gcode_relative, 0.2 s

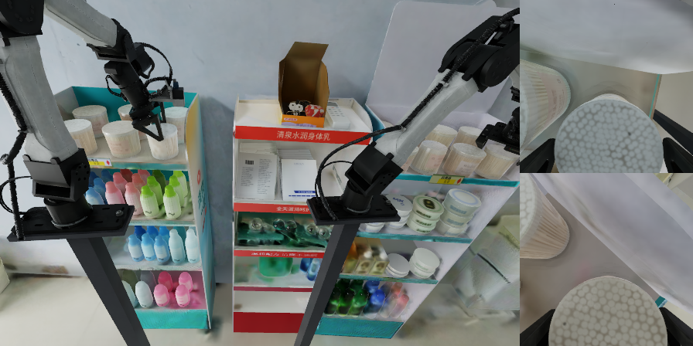R 127 -817 70, 30 -40 -86, -82 -57 -2, 89. L 283 179 77, 6 -38 -92, -100 -7 -3, 93. Camera -418 -1 408, 81 -14 -57, -13 -99 6

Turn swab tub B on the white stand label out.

T1 G91 G1 X1.1 Y-0.1 Z-1.3 A0.2 B0.3 C0.0 S79.8
T2 G91 G1 X-0.2 Y-0.1 Z-0.4 A0.0 B0.2 C0.0 S94.0
